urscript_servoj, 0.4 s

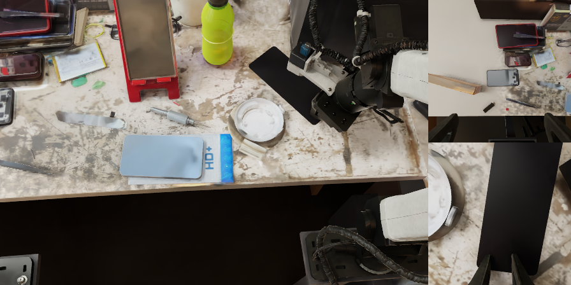R joints -2 80 33 -26 -16 -46, 254 -274 16, 28 26 -92, 72 -69 3, 24. L joints 12 78 99 -84 5 12, 279 351 309, 46 0 -89, -2 -100 -1, 94. Camera -106 -56 702, 41 -3 -91, -8 -100 0
servoj([-0.0325, 1.4026, 0.5752, -0.4560, -0.2726, -0.8105]) # right
rq_move(191) # right
servoj([0.2072, 1.3608, 1.7267, -1.4668, 0.0953, 0.2053]) # left
rq_move(0) # left

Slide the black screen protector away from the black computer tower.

servoj([0.0100, 1.4148, 0.6023, -0.6493, -0.1222, -0.7973]) # right
